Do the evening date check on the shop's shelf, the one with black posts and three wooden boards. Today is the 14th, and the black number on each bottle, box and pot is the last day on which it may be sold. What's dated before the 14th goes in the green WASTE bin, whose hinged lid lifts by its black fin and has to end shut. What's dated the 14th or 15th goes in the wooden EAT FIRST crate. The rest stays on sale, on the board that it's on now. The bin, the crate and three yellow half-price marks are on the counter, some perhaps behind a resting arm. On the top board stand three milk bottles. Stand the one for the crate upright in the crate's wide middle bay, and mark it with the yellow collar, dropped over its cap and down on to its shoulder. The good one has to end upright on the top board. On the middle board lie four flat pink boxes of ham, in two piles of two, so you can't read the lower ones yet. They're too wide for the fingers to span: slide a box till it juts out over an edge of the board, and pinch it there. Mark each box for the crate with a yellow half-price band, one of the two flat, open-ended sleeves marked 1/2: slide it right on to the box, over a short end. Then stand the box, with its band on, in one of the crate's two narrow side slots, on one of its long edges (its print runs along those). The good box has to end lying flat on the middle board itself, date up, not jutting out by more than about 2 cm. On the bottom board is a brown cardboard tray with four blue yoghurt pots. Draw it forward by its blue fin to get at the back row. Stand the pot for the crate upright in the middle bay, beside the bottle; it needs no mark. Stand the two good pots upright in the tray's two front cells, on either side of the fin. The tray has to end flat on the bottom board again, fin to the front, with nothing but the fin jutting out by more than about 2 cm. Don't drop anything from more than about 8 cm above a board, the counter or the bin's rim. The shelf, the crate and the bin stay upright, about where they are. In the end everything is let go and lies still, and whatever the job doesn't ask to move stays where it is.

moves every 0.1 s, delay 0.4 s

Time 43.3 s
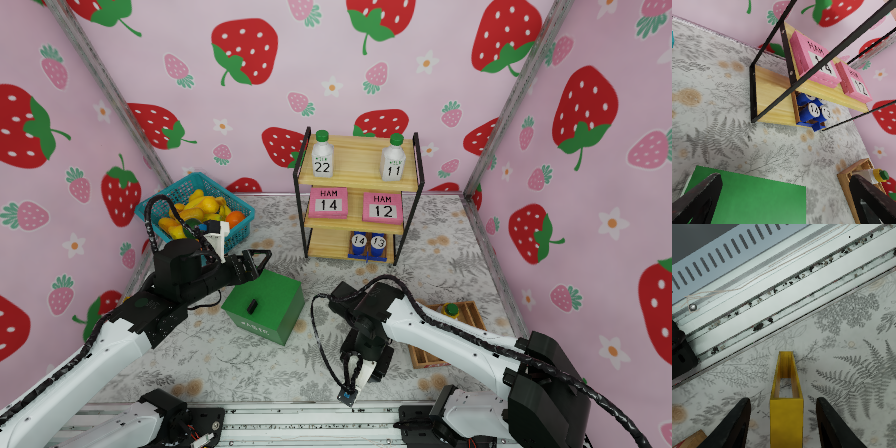C550 R513676285484594470411500546046 L454642343553545572579443478091

R500499499500499500460
R500499500500500500475
R500499500500500500484
R500499500500500500484
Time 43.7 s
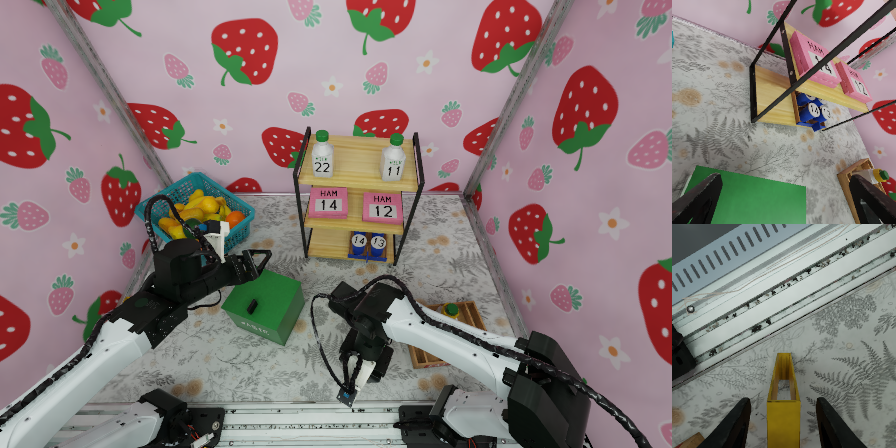C550 R513676284483594469411499546035 L454642343553545572579443478091

R500499500500500500484
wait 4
R504488497499500498490 L505496510500493496500
R509476494497500496490 L510492519500486491500
R511463498499502497490 L521488527501480486500
R512457503502504498490 L527480532502477482500
R513469502502504499490 L518475527504481484500
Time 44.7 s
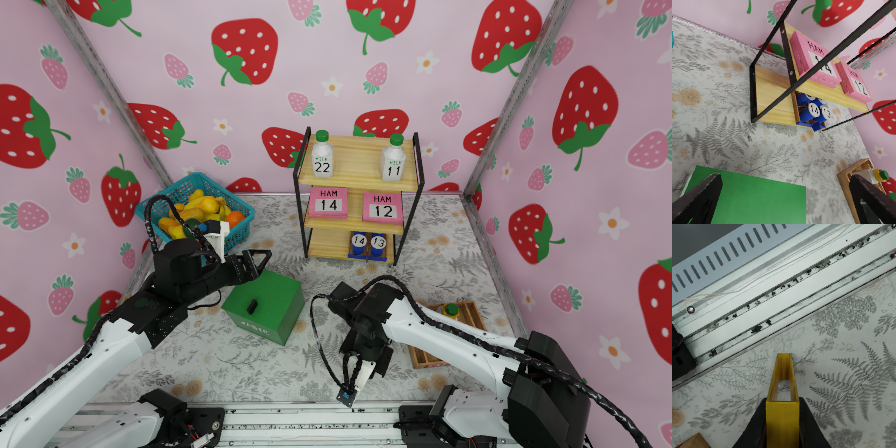C550 R513676284484594469411500546017 L454642343552545573579442479091

R522478510506509498490 L518470525506480482500
R530485518509514498490 L523471522506479480500
R526489518510513498490 L523476518505483483500
R529492522512514497490 L526478518504482481500
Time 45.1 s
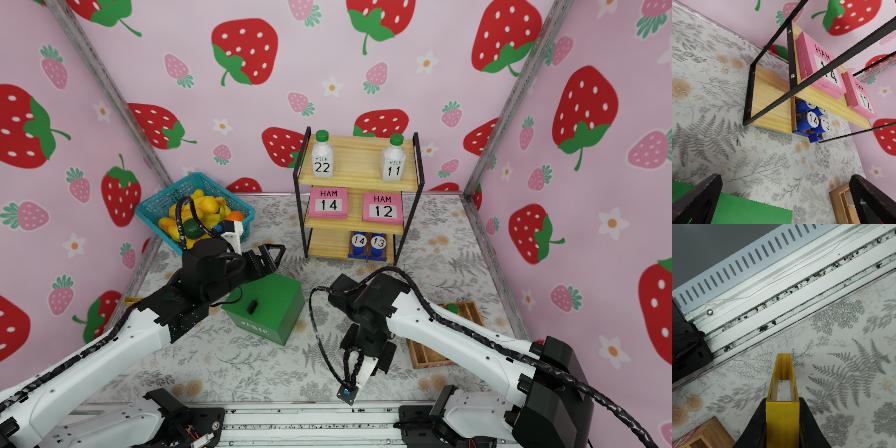C550 R513665284483594469412500547017 L464644348546544577575435492091

R533497525513516496490 L525477518504480479500
R538496533514519494490 L529477518504479478500
R539494535515519493490 L529480514504479478500
R529495528512514493490 L516483512503482482500
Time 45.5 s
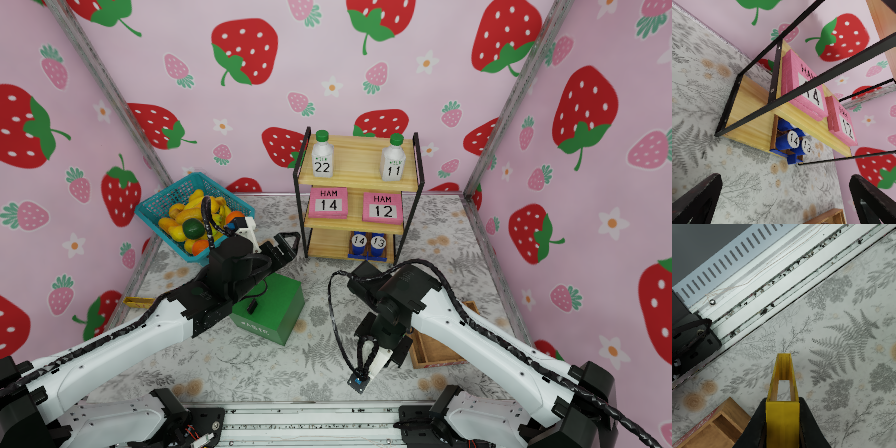C550 R520661289479595478419495558017 L472641353540536584567425501091

R526490530512513493490 L510486510503482482495
R526484535512513494490 L507488509503482483495
R526481538513514494490 L510491508503484484500
R527480539513514495490 L510496506503484484500
